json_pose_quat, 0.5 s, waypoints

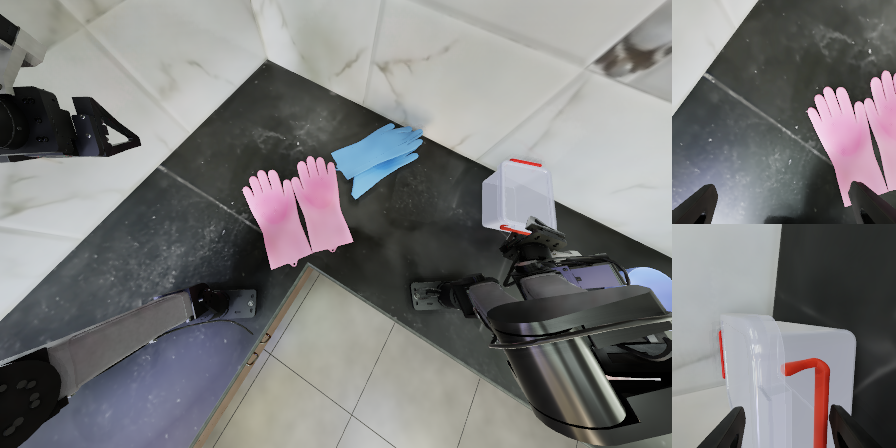R 167 -527 76, 75 -49 -45, -44 13 -89, 60. L 272 357 318, 47 0 -88, 3 -100 2, 92. Camera 55 5 566, 28 -3 -96, -4 -100 2
{"right": {"position": [0.167, -0.527, 0.076], "rotation": [0.220, -0.455, 0.719, -0.478], "gripper": 0.060}, "left": {"position": [0.272, 0.357, 0.318], "rotation": [0.005, 0.969, 0.018, 0.245], "gripper": 0.092}}

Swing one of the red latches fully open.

{"right": {"position": [0.165, -0.511, 0.051], "rotation": [0.249, -0.437, 0.737, -0.451], "gripper": 0.053}}
